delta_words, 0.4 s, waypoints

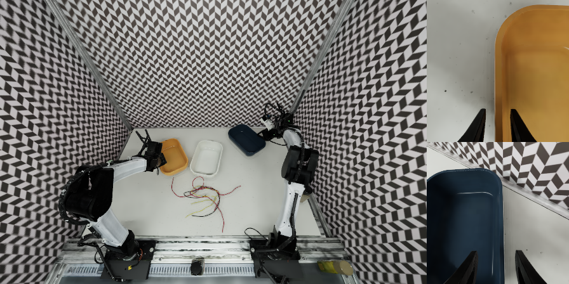R 299 694 639, -46 66 59, 82 6 58, 41. L -336 743 463, -23 82 53, 88 -6 46, 29. Camera 796, -1 77 63, 100 1 0

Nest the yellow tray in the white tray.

R right 0 tipaway 0 close 1 L up 1 away 3 tipright 1 close 13
